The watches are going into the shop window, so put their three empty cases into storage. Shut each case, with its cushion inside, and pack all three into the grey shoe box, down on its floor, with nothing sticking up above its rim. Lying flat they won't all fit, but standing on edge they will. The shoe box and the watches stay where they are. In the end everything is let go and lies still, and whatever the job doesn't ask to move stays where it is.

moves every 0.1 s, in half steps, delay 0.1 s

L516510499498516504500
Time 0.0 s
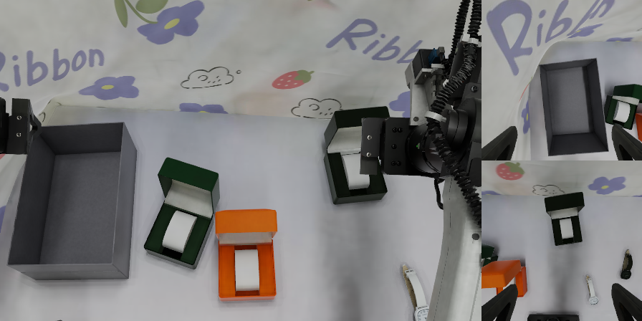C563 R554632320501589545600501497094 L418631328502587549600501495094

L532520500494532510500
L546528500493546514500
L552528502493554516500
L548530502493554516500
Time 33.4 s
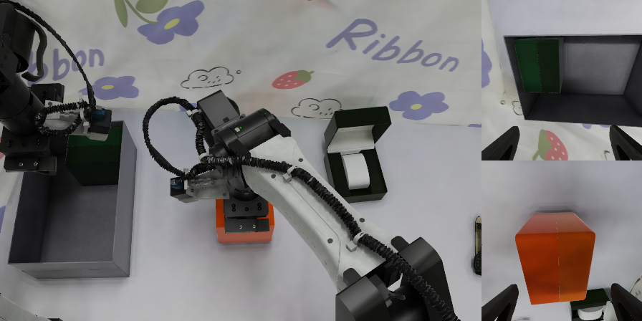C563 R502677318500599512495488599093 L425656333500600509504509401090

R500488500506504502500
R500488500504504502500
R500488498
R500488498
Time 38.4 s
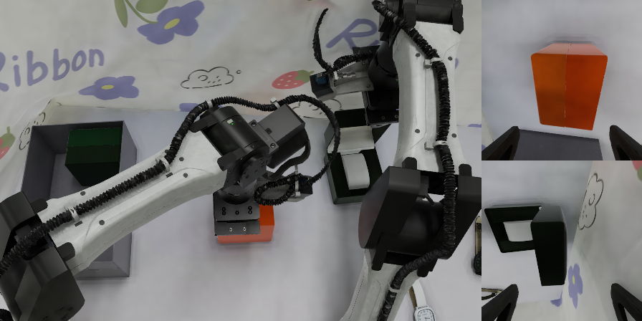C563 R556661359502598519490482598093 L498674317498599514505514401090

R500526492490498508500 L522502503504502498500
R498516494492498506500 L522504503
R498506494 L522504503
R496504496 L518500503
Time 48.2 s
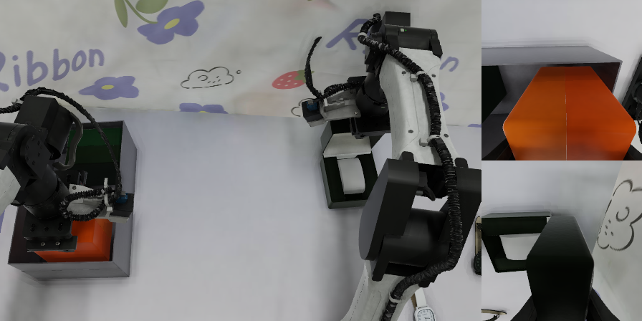C563 R551676352499599513491487599039 L432673305500600495504495400077

R437480443506504502490 L511538516494498498490
R443478447510506502490 L511536514494498498490
R443478447510506500490 L511538512
R445480449510504500490 L509536512
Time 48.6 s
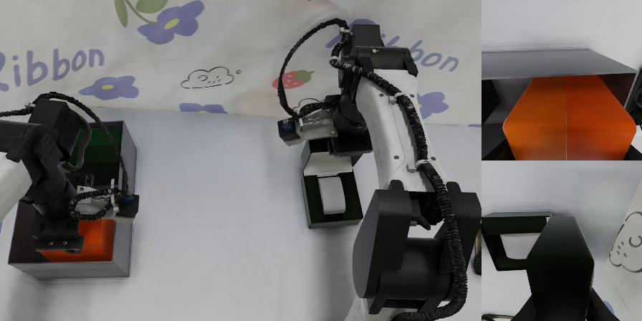C563 R542676343499599511491489599039 L433678306500600492504492400077

R441480447510504500490 L508536510496498500490
R443482445510506502490 L508534510496498500490
R449484448508506502490 L508532508494498500490
R445484445508506502490 L506530504
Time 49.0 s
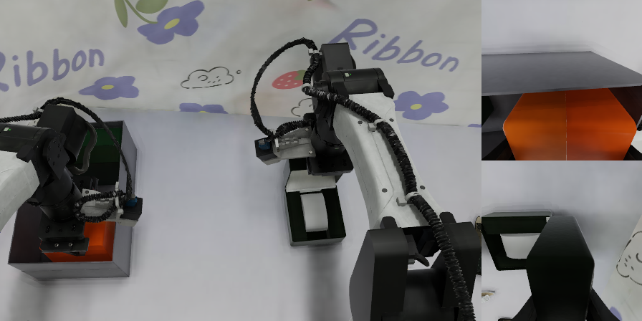C563 R533675334499599512490488599038 L433682306500599490504490401077

R443486443508508502490 L506528504494498498490
R449490442506506502490 L506524504
R447488442506506502490 L506518504
R447490440506506502490 L504514504
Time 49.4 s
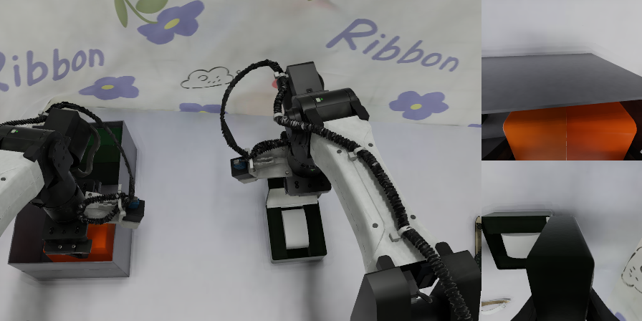C563 R524674326500599513491487599038 L434685305500599488504488401077

R451492442506506502490 L504512504
R455492444504504502490 L504510504
R464492452504506502490 L504510504
R468494453 L504508502
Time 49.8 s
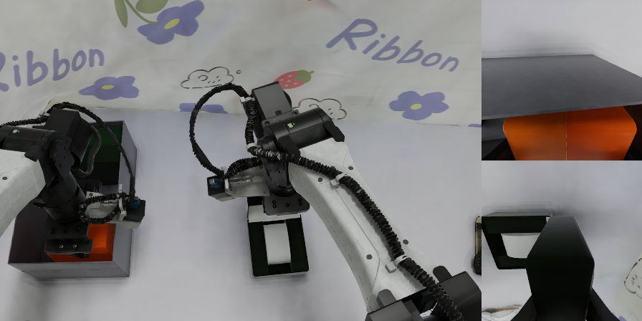C563 R515674319499599514490486598038 L434685306501599488504488401077

R478494459 L502506502
R484494463502504502490
R488494469
R490496468502500500490
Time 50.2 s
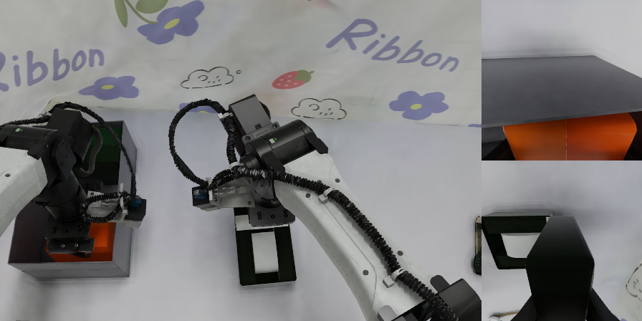C563 R510674315499599515491485598038 L434686306501599487505487401077

R490496468
R492496468
R497496474
R499496474
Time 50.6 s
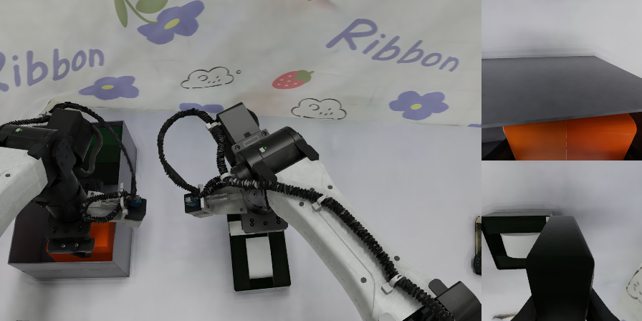C563 R508674313499599515490485598038 L434686306501599487506487401077

R499498474500498500490
R499498474
R501496476
R505496480
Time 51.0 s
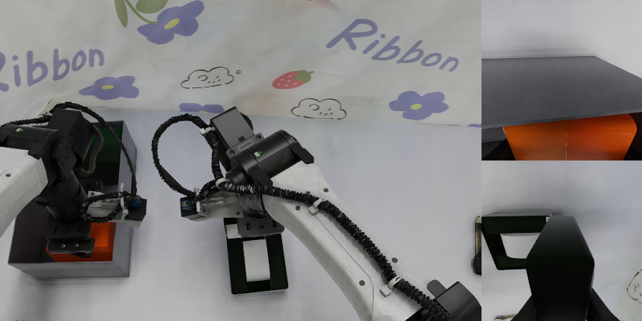C563 R506674312499599515489485598038 L434686306501599487505487401077

R507496482
R507496482
R507496482
R505496484
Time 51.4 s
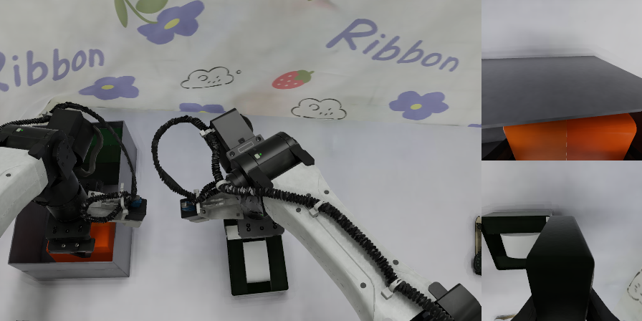C563 R507674311499599515489485598038 L434686306501599487505487401077

R502498490
R502500494
R502502496
R502502496
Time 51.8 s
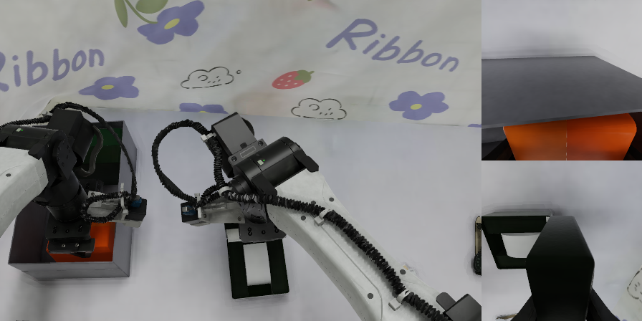C563 R507673309499599516489484598038 L434686306501599487505487401077

R502502496
hold
hold
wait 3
R500508498504500502490 L500498500498502500514
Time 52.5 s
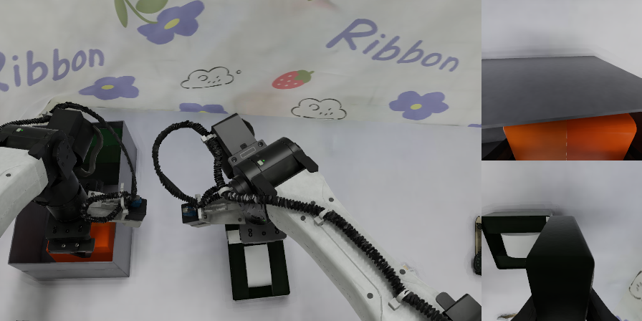C563 R507673309499599515489485598038 L434686306501599487505487401077

R500518496506500502490 L498498500496502500513
R498522502514500503490 L498488494494502502511
R491518518524500505490 L496474492494502502500
R486510539530502507490 L496448492
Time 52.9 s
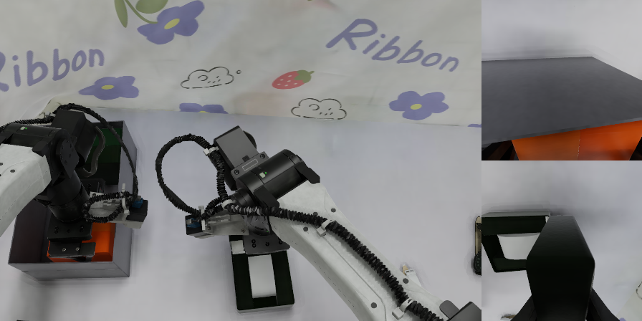C563 R509676305500599515488485598038 L434687305501599484505484401089

R482512551532502506490 L494426490494502502500
R483516553520500505490 L494404506500504502500
R481520553512496505490 L493394516504506502500
R480520549506496504490 L493408512504506502500
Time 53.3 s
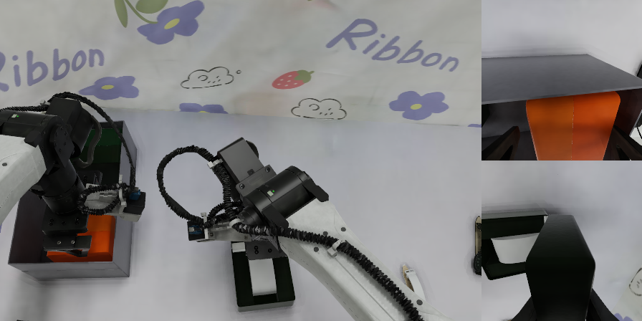C563 R509676306499598522488478597038 L435680307501599485505485401089

R479524557496496502490 L483414515510504504500
R479526565484498501490 L473416515516504503500
R481526565478498501490 L467412524524504503500
R481526567474498501490 L456418534526500505500
